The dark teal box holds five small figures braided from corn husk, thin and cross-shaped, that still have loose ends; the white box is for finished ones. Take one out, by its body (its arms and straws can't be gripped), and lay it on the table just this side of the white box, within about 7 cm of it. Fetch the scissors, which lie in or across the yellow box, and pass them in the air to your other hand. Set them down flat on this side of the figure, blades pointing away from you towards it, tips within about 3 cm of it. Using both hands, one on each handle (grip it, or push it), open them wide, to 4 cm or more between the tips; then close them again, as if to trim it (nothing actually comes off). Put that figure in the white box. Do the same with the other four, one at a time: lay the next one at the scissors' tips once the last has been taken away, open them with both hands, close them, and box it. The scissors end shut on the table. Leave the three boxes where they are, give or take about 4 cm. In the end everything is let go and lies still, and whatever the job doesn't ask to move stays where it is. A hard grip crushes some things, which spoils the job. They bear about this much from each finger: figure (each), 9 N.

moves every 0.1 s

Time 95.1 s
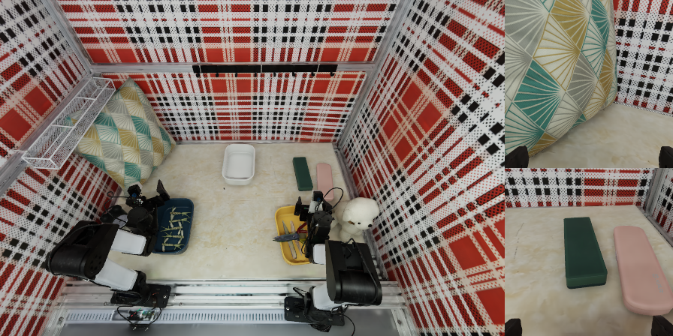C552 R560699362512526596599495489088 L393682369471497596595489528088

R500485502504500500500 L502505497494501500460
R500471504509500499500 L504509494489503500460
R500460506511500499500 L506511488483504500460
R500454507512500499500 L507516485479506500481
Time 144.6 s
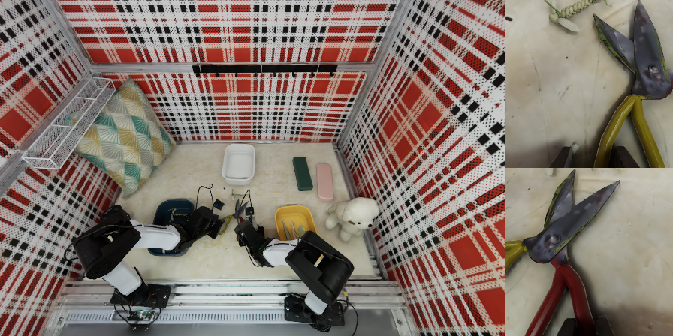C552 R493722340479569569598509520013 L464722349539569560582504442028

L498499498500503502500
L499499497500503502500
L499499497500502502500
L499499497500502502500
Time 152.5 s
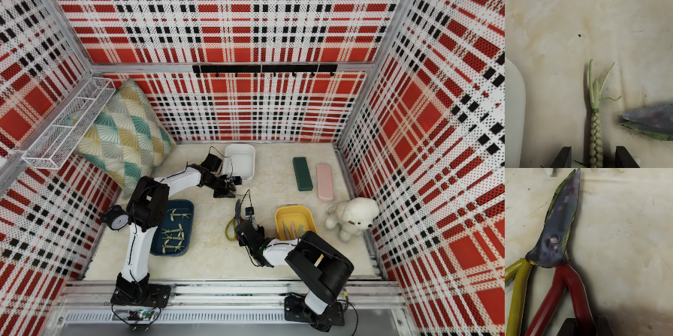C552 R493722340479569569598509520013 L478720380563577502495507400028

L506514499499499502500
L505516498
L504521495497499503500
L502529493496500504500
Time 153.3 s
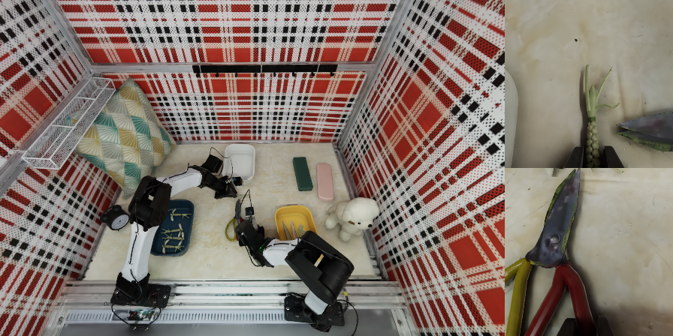C552 R493722340479569569598509520013 L480722379566575500494505400012

L499509497500499506500
L499506498501499505500
L499477502503497504500
L499449505505494503500
L498424512505477500500
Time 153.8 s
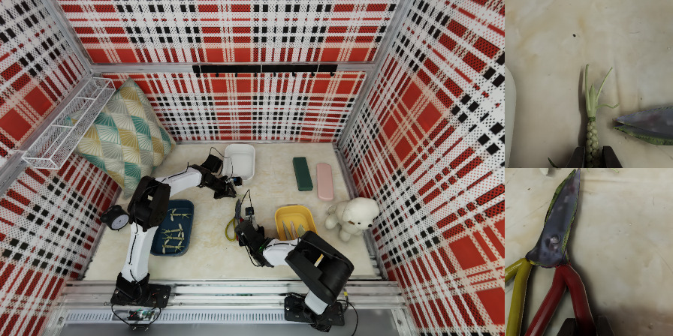C552 R493722340479569569598509520013 L478720379563577501497504400011

L500401519506460495500
L503417541505450494500
L504447561501445494500
L503473579500443494500
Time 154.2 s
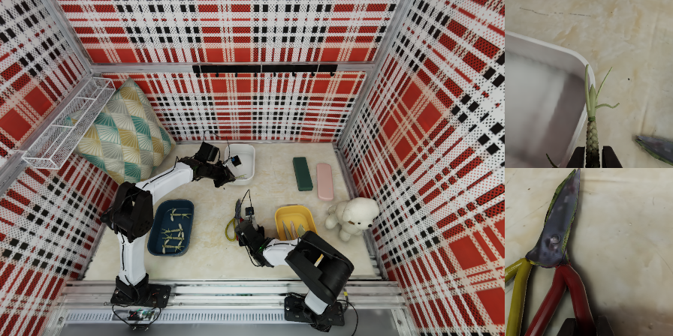C552 R493722340479569569598509520013 L479697390560574530538507408011

L498484585500441493500
L499496581503440492500
L502501578507439490500
L506522564507444491500
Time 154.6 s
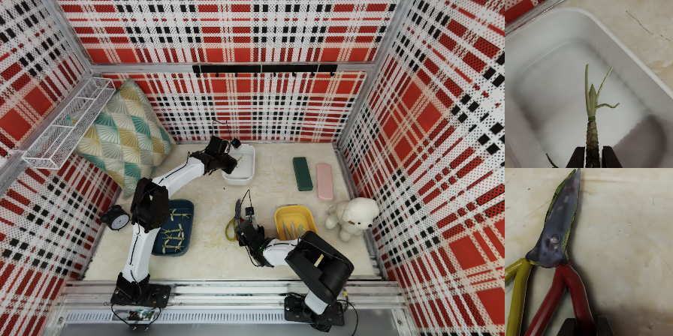C552 R493722340479569569598509520013 L479701412538573556580503441011

L506540552506449492500
L505544535504461495500
L506537526504470497500
L508515521506482497500
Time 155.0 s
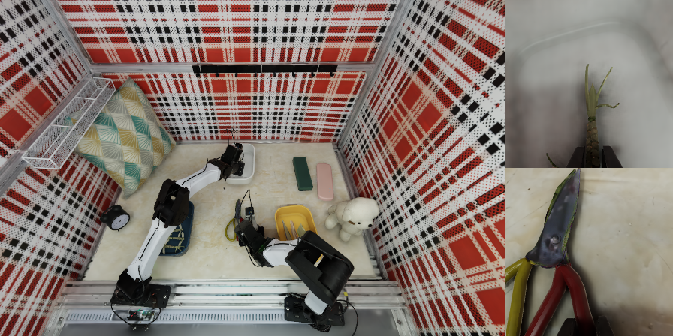C552 R493722340479569569598509520013 L481719422518574565596502471011

L513502517507491495500
L509505507505496498500
L507501505505497499500
L506499504504497499500
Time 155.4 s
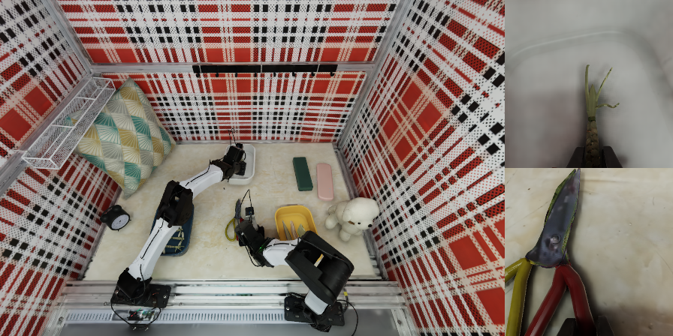C552 R493722340479569569598509520013 L482721423518573566596500473011

L506499504504497499500
L506498503504497500500
L506498503504497500500
L506498503504497500500
L506498503504497500500
L506498503504498499500
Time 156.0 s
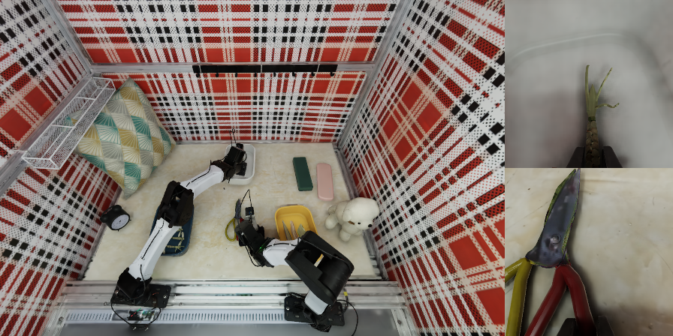C552 R493722340479569569598509520013 L483721424517572567597501475011

L504498502
L502499502
hold
hold
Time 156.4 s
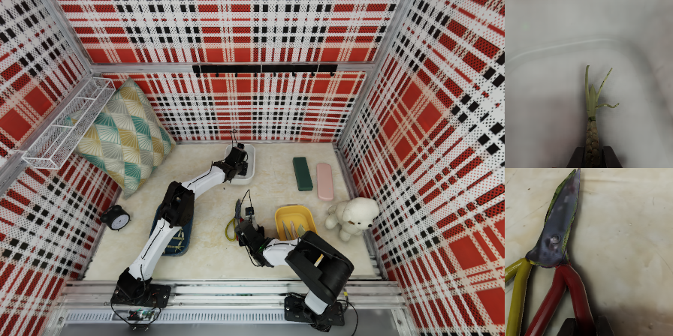C552 R493722340479569569598509520013 L484721424517570569597501476011

hold
hold
hold
hold
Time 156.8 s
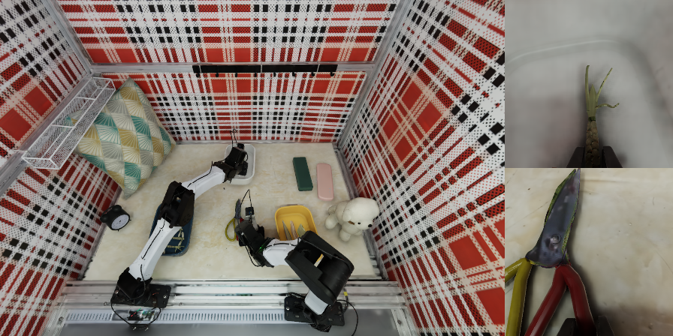C552 R493722340479569569598509520013 L484721424517570569597500476011

hold
hold
hold
L498500499499500501511
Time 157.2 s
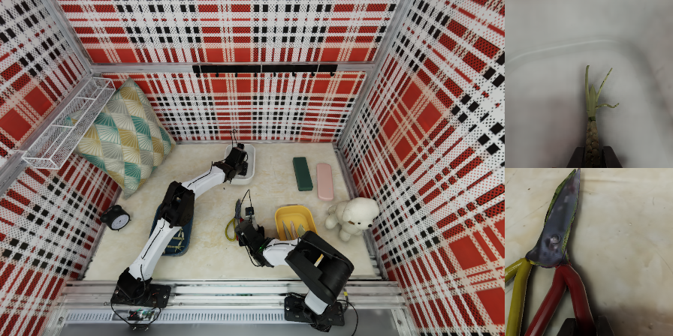C552 R493722340479569569598509520013 L484721424517570569597500476013

L498501499499500501511
L498472497499501501506
L498443494500502501500
L496419475499512502500
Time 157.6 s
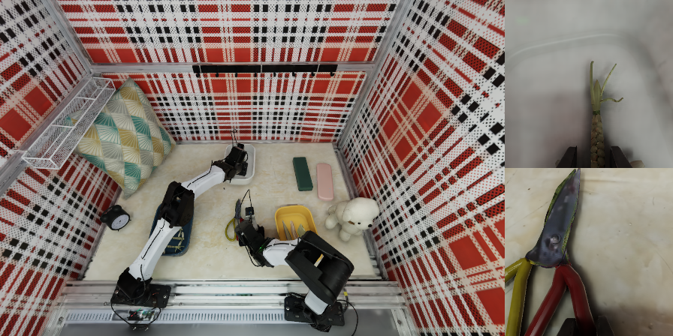C552 R493722340479569569598509520013 L484721423516572568597501476021

L496397458501523503500
L488394447504530502500
L482404445507533501500
L468441441504533503508
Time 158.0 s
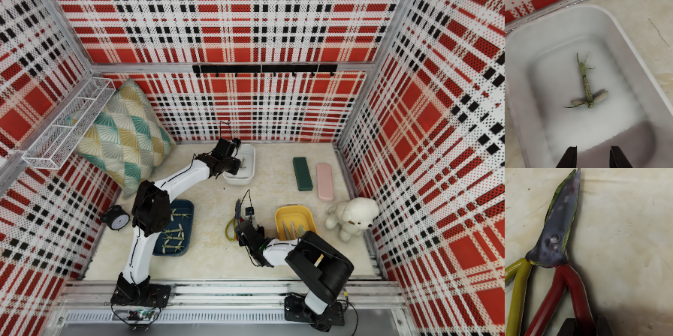C552 R493722340479569569598509520013 L478695405529575560587505452023

L457472442501531506508
L448493436496530509505
L447497430494531510500
L449492426493532509500
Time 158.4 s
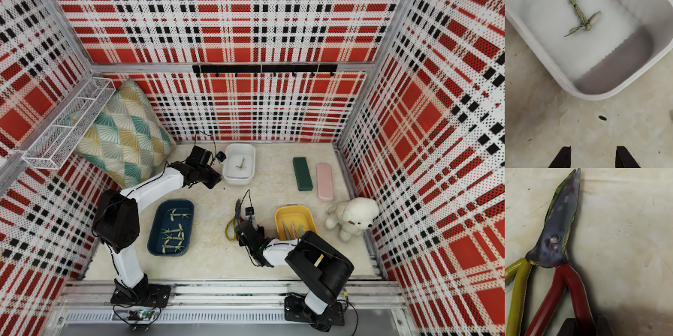C552 R493722340479569569598509520013 L460697387532582547574509434029

L449488424493533508500
L449488423493533507500
L448491421492533507500
L448493419492534506500
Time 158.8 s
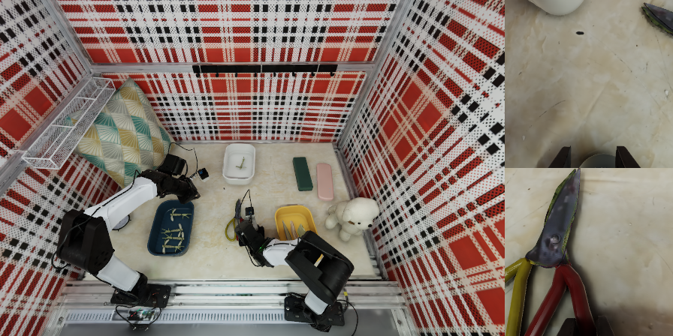C552 R493722340479569569598509520013 L438696364533590529551509414029

L449493418491534506500
L451499424493534506500
L453504430494535506500
L463525455496529505500
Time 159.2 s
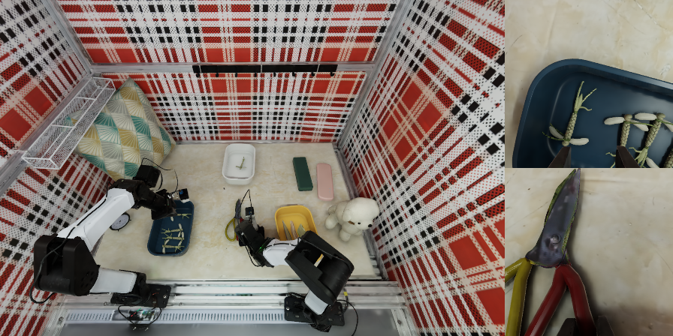C552 R493722340479569569598509520013 L422697347531594517529507405029

L472542477498523504500
L490541485496513501500
L500533489495505499500
L504513496498501498500
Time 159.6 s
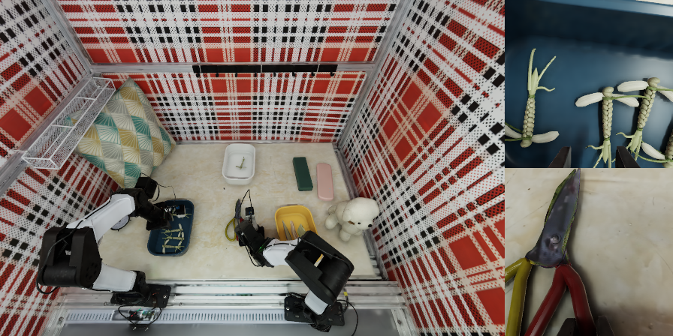C552 R493722340479569569598509520013 L414712339528596505515500401029

L504502499
L504497500
L504497498
L504497497
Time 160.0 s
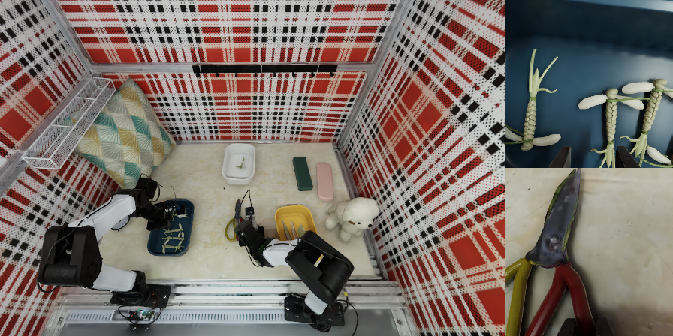C552 R493722340479569569598509520013 L414712340528596506515501401029

L503497497
L503497497
L503497497
L503497497
L502497499
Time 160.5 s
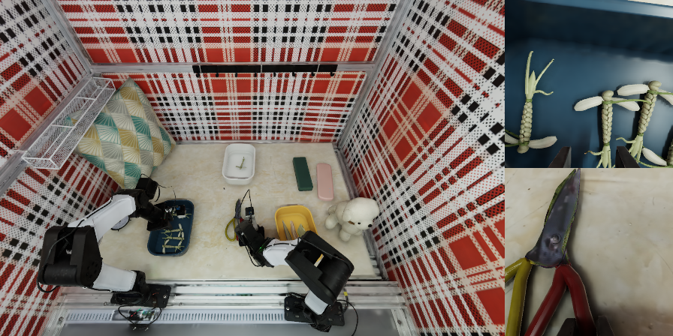C552 R493722340479569569598509520013 L415712339529595505515500401029

L501498500
L500498501
L500498502
L500498502
L500498502
L500498502
L500498502
L500498501
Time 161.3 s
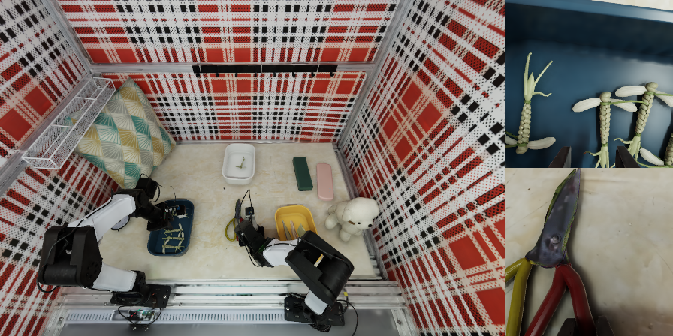C552 R493722340479569569598509520013 L415712338530595504515499401029

hold
hold
hold
hold
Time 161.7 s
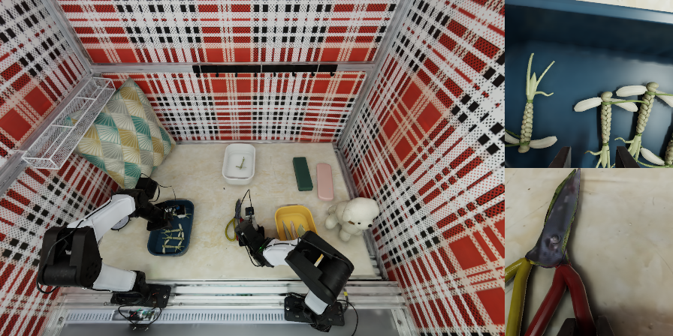C552 R493722340479569569598509520013 L415712339530595505515500401029

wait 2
L508506503503500500500
L515512506506499499500
L515520498503501500500
L508526489498501500500
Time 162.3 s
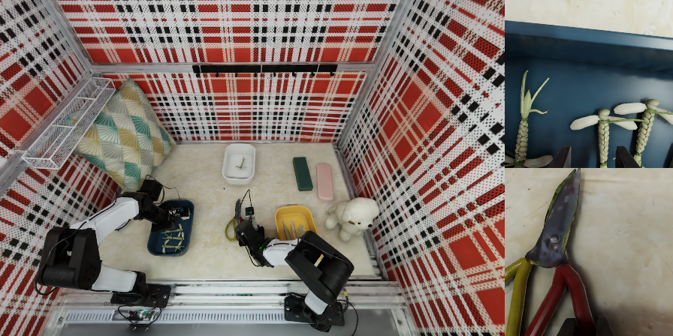C552 R493722340479569569598509520013 L419714338531595506514502401029

L502520492
L500514496
L500510499
L500510498
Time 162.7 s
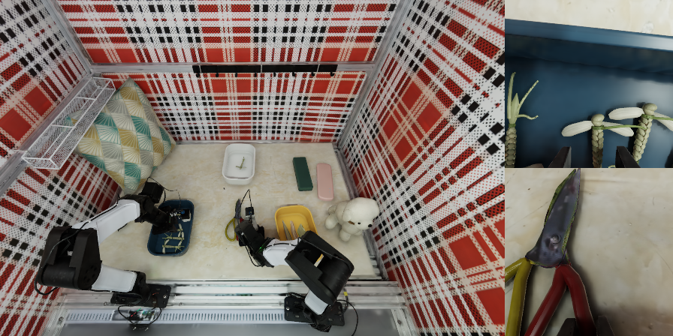C552 R493722340479569569598509520013 L419716337531595506514502401029

L500510497
L500510497
L500508497
L500505498
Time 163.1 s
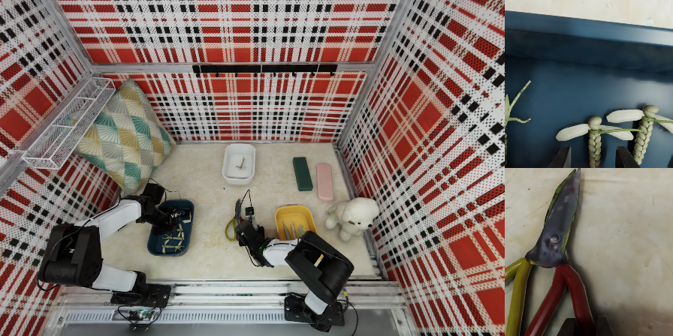C552 R493722340479569569598509520013 L419718337531595505514500401029

L500502499
hold
hold
hold
L500504502501500500500
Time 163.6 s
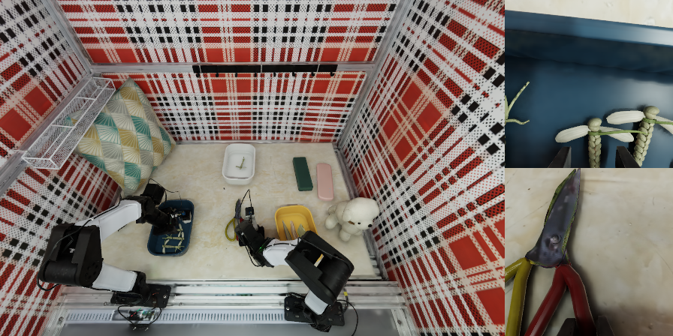C552 R493722340479569569598509520013 L419718336531595505514500401029

L500508505502500500500
L500511502
L500510500500500500500
L499508498499500501500
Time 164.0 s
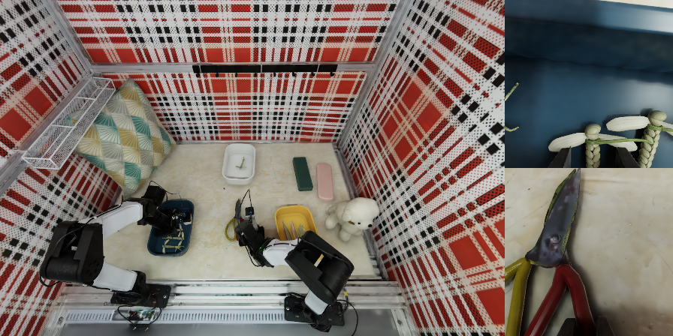C552 R493722340479569569598509520013 L419721336531595505514500401029

L499507497498500501500
L499509494496500501500
L499512492495500501500
L499512492495500501485
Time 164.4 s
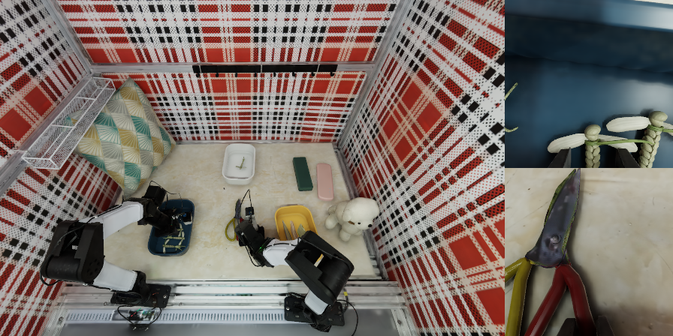C552 R493722340479569569598509520013 L420722337531595505514501401026

L498511491495500501485
L497508490495500502487
L496505491496500502495
L496503491496500502500
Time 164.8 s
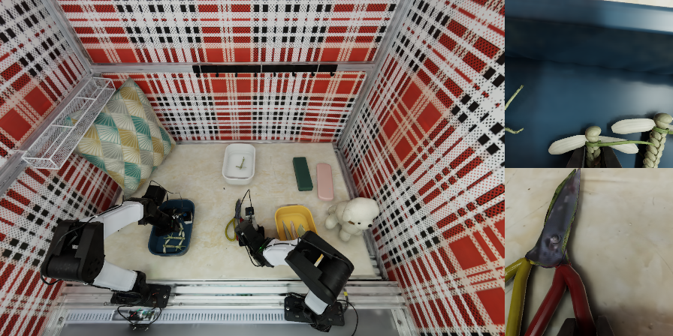C552 R492722340479569569598509520013 L420722337532595506514501401011

L496501491496500502500
L496480488496501502500
L496460486497501502500
L495436483497502502500
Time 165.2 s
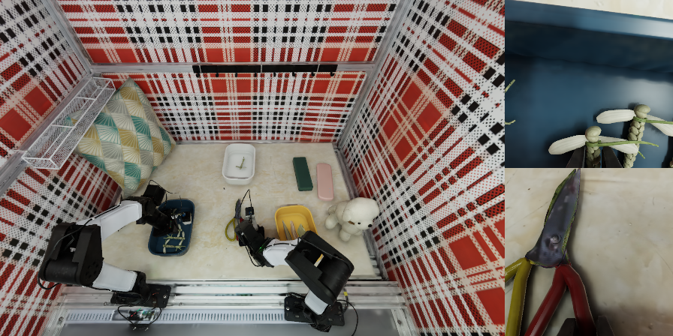C552 R492722340479569569598509520013 L420716335531595503514499401011

L496421484498502502500
L507431497497502502500
L518447509496501503500
L540476533501501501500
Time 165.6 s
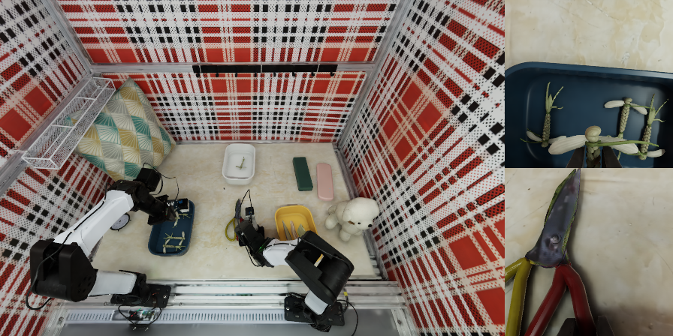C552 R492722340479569569598509520013 L425695339532595506510503401011

L554496553507498500500
L560510555507499500500
L561512556508499499500
L560509555507500499500
